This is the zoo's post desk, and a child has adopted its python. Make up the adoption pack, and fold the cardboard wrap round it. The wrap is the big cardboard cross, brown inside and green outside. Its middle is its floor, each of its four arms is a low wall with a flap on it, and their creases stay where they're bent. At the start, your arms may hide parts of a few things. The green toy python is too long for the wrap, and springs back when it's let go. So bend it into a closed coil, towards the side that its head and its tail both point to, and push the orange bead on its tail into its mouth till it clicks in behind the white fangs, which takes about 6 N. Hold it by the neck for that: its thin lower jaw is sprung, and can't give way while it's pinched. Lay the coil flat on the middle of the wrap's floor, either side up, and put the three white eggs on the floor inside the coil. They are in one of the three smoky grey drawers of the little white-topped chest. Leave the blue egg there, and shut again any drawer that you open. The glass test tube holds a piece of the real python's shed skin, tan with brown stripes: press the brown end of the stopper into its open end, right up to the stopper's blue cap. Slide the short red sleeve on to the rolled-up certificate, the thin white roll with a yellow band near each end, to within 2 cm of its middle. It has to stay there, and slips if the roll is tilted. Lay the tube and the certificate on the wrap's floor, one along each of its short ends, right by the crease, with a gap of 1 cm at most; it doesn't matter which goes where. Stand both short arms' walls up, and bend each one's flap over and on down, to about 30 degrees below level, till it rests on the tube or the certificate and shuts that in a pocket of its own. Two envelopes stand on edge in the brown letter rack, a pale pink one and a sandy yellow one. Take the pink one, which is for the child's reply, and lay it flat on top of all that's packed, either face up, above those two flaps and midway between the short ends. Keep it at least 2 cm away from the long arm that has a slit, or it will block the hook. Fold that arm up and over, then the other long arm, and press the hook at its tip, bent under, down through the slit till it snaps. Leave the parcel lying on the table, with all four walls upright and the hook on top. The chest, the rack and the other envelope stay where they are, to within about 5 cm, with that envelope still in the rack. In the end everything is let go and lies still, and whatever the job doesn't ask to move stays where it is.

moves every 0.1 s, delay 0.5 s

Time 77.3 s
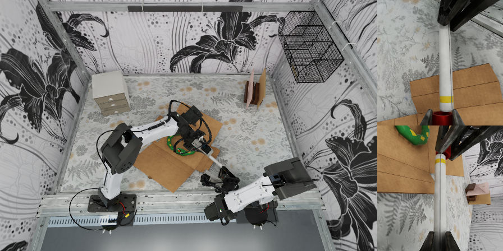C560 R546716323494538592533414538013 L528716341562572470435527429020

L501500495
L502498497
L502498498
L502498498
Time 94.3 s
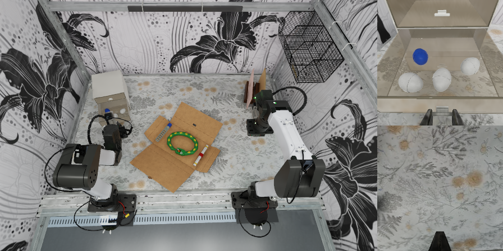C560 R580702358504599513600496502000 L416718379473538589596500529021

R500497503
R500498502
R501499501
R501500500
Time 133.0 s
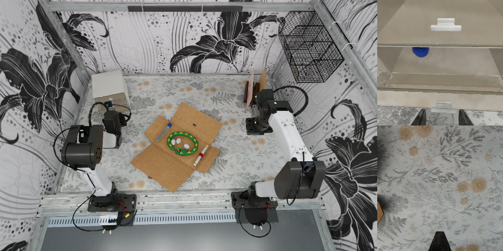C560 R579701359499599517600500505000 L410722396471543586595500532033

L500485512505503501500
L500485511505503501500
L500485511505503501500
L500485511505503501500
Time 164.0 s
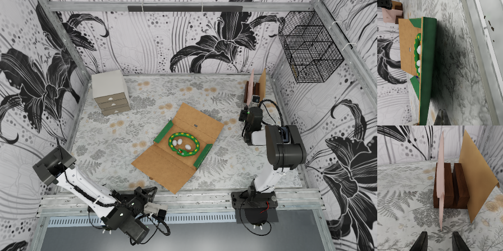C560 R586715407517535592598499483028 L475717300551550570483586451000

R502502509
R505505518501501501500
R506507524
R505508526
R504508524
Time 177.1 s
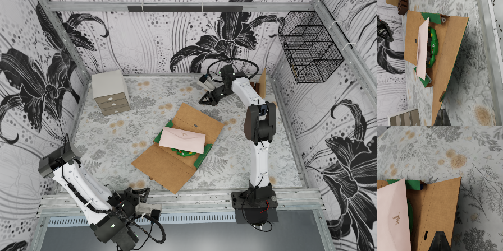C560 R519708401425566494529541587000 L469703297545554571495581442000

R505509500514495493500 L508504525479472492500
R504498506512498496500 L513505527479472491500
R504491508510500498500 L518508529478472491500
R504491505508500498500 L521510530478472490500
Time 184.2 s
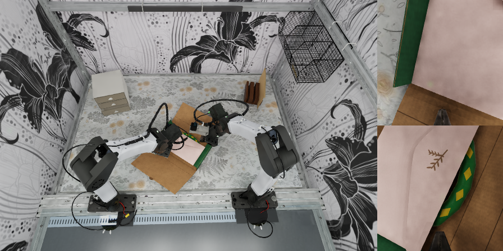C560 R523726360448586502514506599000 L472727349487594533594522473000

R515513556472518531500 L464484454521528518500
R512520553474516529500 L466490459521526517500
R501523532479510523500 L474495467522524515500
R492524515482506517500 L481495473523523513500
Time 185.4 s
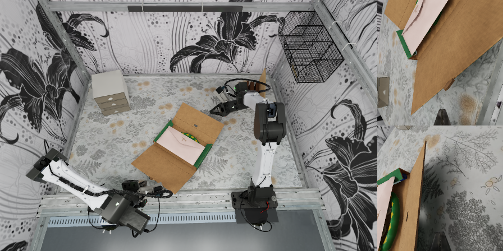C560 R535723401416554505542559569000 L465705303525569569525564427000

R498504499498500503500 L519512509507510498500
R499502500 L515507509505506497500
L512500504504505496500
L508497502504504497500
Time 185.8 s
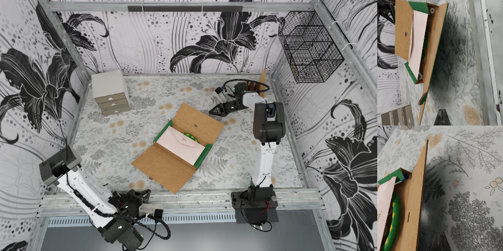C560 R534724400415553504541561568000 L470712296543556571488581443000

L505495501504503497500
L503495502503502497500
L501495503503501497500
L501495504503500497500
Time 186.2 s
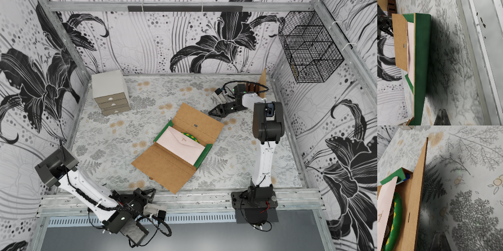C560 R533725400414551502539564567000 L473718298547554569482583448000

L500496503503500497500
L500497502
L499499502
hold
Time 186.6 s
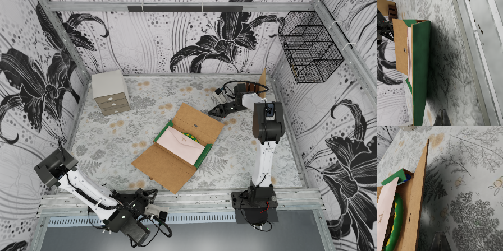C560 R533725400413550502538564567000 L475718298550553568481584449000

hold
hold
hold
R497503497499499500500 L505501502499501501500
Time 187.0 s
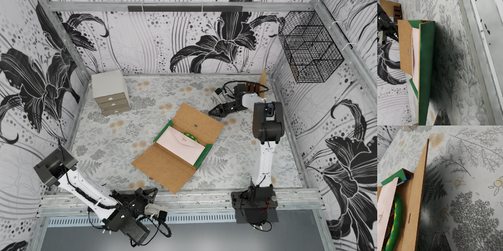C560 R533725400413550502538564567000 L475717299551551570482585451000

R494507493498498500500 L510502505
R490506486497496500500 L516497514499503502500
R485504480496495500500 L522492518499505503500
R483489478497496500500 L525481519499506503500
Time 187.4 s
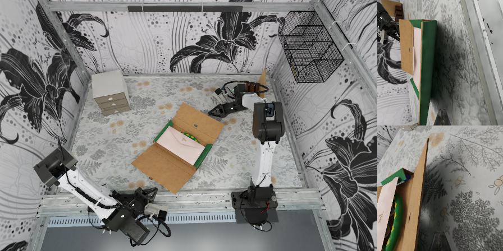C560 R533725400413550502538564567000 L475717299551550570483586451000

R483475477498497500500 L529473516500509503500
R484460478 L532468517500510502500
R481449478 L537462518500510500500
R478451474 L542459521499510497500
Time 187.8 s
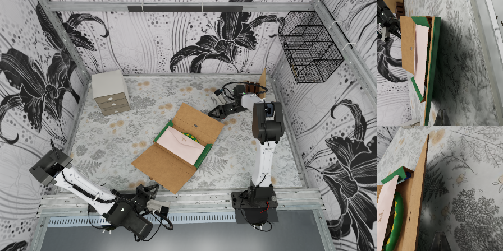C560 R532726398413550500538565566000 L476716304549549572486586451000

R477458471 L544459522499511496500
R477468469501501500500 L546462526500511495500
R478473470 L547464528501511494500
R478479472 L548467529501510493500
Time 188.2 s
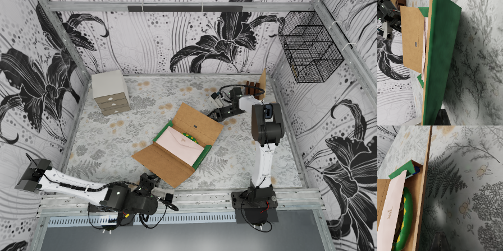C560 R528723391414550496536567565000 L479711314545551573484585450000

R479482476503502499500 L548467529501510492500
R478487476504502499500 L542468522502509490500
R478490475504502499500 L537471516502509490500
R478497475503502497500 L530473507503508489500
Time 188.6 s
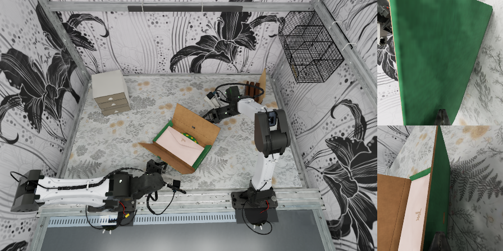C560 R521712381413549495534568565000 L485704325543554573481584449000

R479502476503502496500 L526474504502507489500
R481510479503502492500 L523475501502506489500
R482516480504502488500 L521476501502506490500
R486519485504502484500 L521476501502505490500
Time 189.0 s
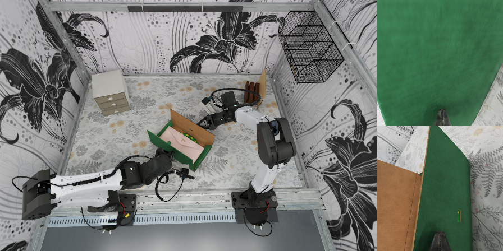C560 R515710370414550494535568564000 L492702335542556572478583448000

R490522489504502481500 L521476501502505490500
R495521495504503480500 L518479501502504491500
R499522498503503480500 L511487501502503494500
R500518501502503483500 L505495500501502498500
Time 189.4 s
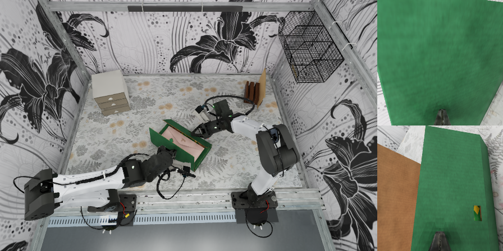C560 R510713361416554494538567564000 L493701336543556571478583449000

R501515503501502487500
R502510504501502491500
R502506504501502493500 L499502500
R503504504502502495500 L499502500
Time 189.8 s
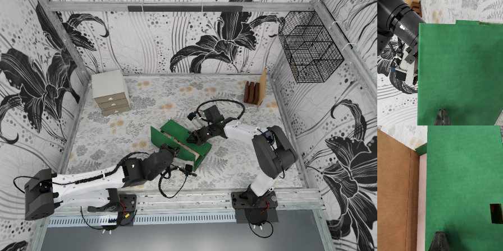C560 R505720355426567494547557567000 L498696336549551570482585451000

R503503504502502495500 L499502500
R503503504501502495500 L499502500
R503503504501502496500 L499502500
R502502504501501496500 L498502500
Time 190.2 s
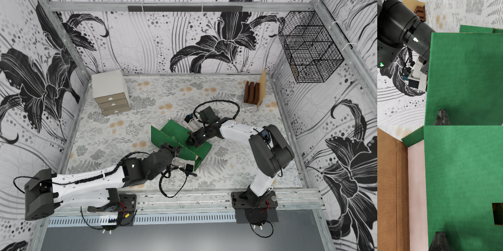C560 R505723354433574495553553567000 L499695337551549570483586452000

R502502504 L498502500
R501501503 L498502500
R500500502 L498502500
R500500502 L498502500
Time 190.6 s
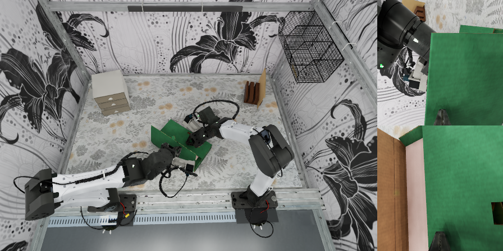C560 R505724354434575495554552567000 L499695337551550570483586452000

R499500502 L499502500
L499502500
L499501499
hold
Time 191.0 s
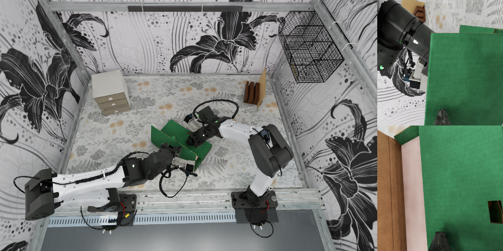C560 R505724355436577496556550566000 L499695337551550570483586452000

hold
hold
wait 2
R502495502502500501500 L499500497
R504491504504499502500 L498501495
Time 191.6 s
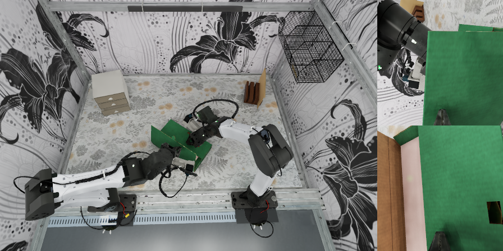C560 R505724355436577496556550566000 L499695337551550570482586451000

R514486516510494503500 L494505496
R523481526516489503500 L490509497500499498500
R535485541521485502500 L486518500
R539490549524480502500 L486524503
R527504535517480501500 L490519504
R515515517508483501500 L494512504
R499514496501486502500 L498504502
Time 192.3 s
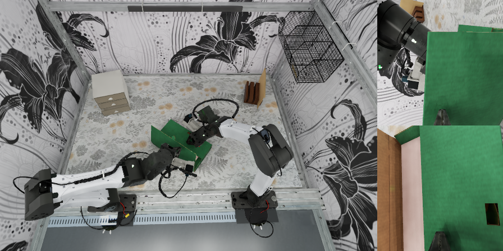C560 R507724357436577497554547570000 L498695336551550570482586452000

R490508487498489504500
R486498487498492505500
R485493487498493506500
R487491488498495506500 L503502504
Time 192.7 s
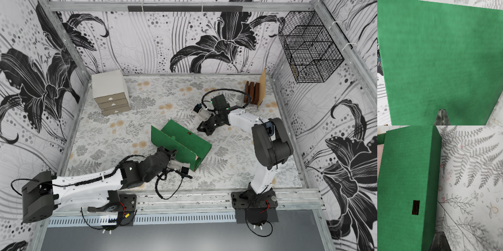C560 R519725374438578507546529584000 L494702336549552570481585450000

R489491489497496506500 L507502508
R491491491497497506500 L514502517501501500500
R492491492497498506500 L520501524
R493491492497498506500 L526496529
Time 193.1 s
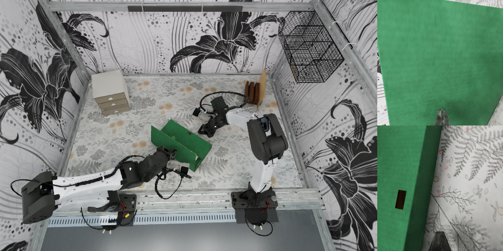C560 R520731373440580502540528587000 L494702337550551570483585451000

R493491492497498506500 L530491532502502496500
R493491492497498506500 L530492532503502495500
R493492492497498506500 L530494532503502495500
R493492493497498506500 L530496531504502495500
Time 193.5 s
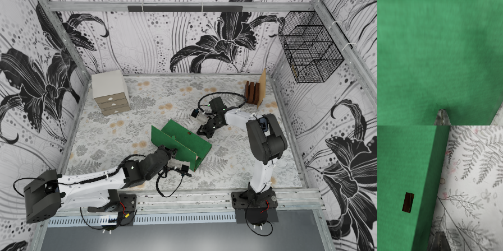C560 R518731372440580500538528588000 L495705339549552570482585450000

R493492493497498505500 L530497532504501495500
R494493494498499505500 L527502528504501495500
R496494496499499503500 L524507524503501496500
R498496497 L518512518502501497500
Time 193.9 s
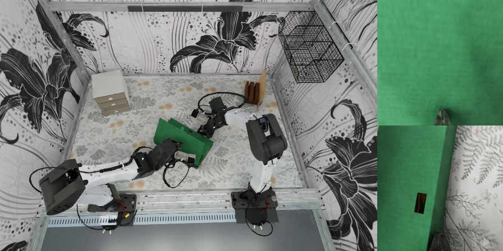C560 R518731372440580500537528588000 L500708349548554569480584449000

R499497498 L515515514501501497500
R505497506501502500500 L511512510
R510497512501504500500 L509511508500501499500
R515494521504505500500 L507506505
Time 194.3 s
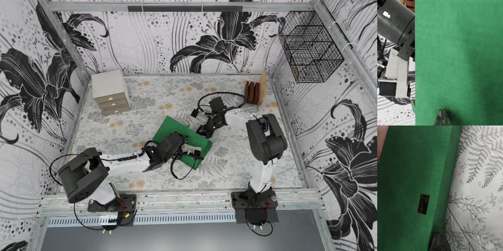C560 R517730371437578498535531588000 L507711358549552570482585451000

R517492529507506500500 L505504503
R511484534518500501500 L504503502
R503476536527494502500 L504503502
R495470534534489503500 L504503502
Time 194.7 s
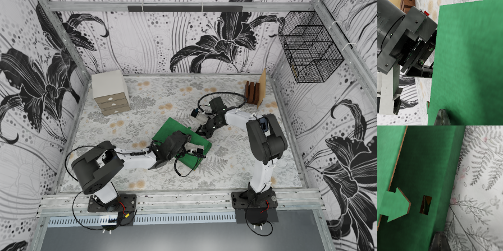C560 R516729371435576497534532588000 L510715362550550571483586452000

R493466535538488504500 L504504502
R492470530535489503500 L503503501
R493478524530491502500 L501503500
R495490514520494499500 L500502500
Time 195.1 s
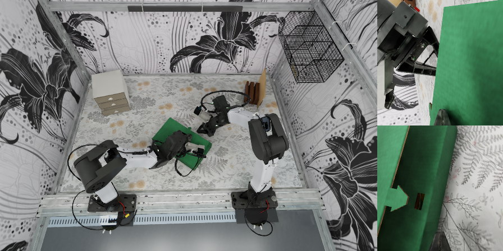C560 R518727373432574499534532589000 L510716362550550571483586452000

R497499507513497498500 L500502500
R501503506508500497500 L500502500
R504503509507501497500 L499502499
R505501512507502496500 L499502499
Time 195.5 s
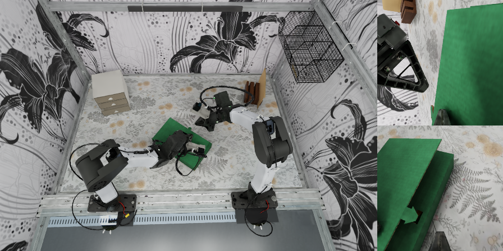C560 R515717379425566510520508598000 L511716363551549571483586452000

R506500513507503496500 L499502499
R506500513507503496500 L499502499
R506501513506504496500 L499502499
R506501512506504496500 L499502499
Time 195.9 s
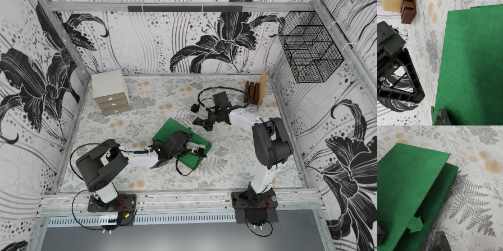C560 R512716378423563510514501599000 L511716363551550570483586452000

R505501511505503497500 L499502499
R505500508503503498500 L499502499
R503501505
R501501502
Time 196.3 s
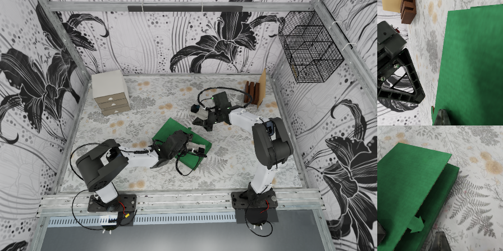C560 R512716378423563510513500599000 L511716363551550570483586452000

L499502499
hold
hold
hold
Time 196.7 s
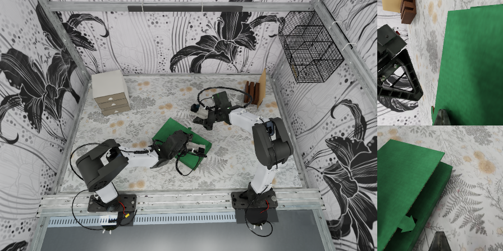C560 R513716381425564514514495599000 L511716363551550570483586452000

R498502496499499500500
R496503493499498500500
R493506489498497499500
R492508485497496499500
R491510484497496499500
R493512486496497499500
R495512488496497499500
R495512491496498499500
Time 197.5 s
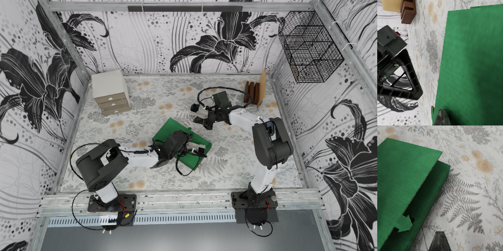C560 R513716381425565516515494599000 L511716363551550570483586452000

R495514491496498499500
R495516490495498498500
R495517489495498498500
R495517488495497498500
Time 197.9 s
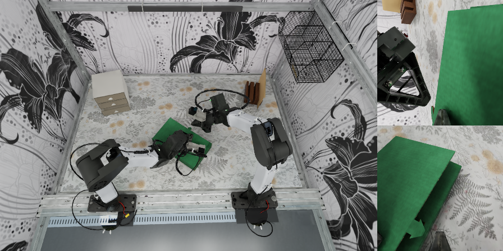C560 R511718378426566512512495599000 L511716363551550570483586452000

R496518489495498498500
R497518489495498498500
R497517490494498498500
R497516490494498498500
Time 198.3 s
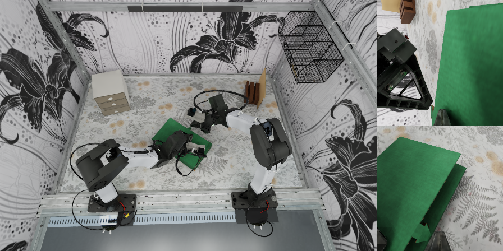C560 R509718376425566511510496599000 L511716363551550570483586452000

R500515493494499498500
R503514497494500499500
R505513500495501499500
R507512502495502499500
